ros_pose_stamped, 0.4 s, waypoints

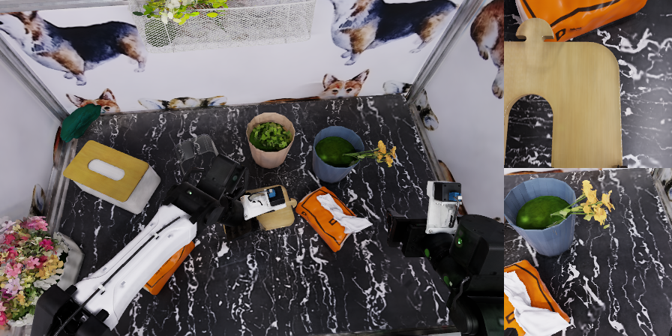R 265 -327 238, 81 -6 -59, -7 -100 0, 89. L 309 -16 138, 3 -56 -83, -99 -13 5, 38. Camera 79 5 843, 47 -2 -88, -8 -100 -2
right_pose: {position: {x: 0.2650, y: -0.3267, z: 0.2375}, orientation: {x: 0.890, y: -0.032, z: 0.455, w: 0.019}}
right_gripper: {position: 0.0890}
left_pose: {position: {x: 0.3087, y: -0.0157, z: 0.1382}, orientation: {x: 0.725, y: -0.622, z: 0.204, w: 0.213}}
left_gripper: {position: 0.0380}

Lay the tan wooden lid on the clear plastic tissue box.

right_pose: {position: {x: 0.2650, y: -0.3267, z: 0.2377}, orientation: {x: 0.890, y: -0.032, z: 0.455, w: 0.019}}
right_gripper: {position: 0.0895}
left_pose: {position: {x: 0.3677, y: 0.0148, z: 0.1556}, orientation: {x: 0.864, y: -0.409, z: 0.263, w: 0.129}}
left_gripper: {position: 0.0000}
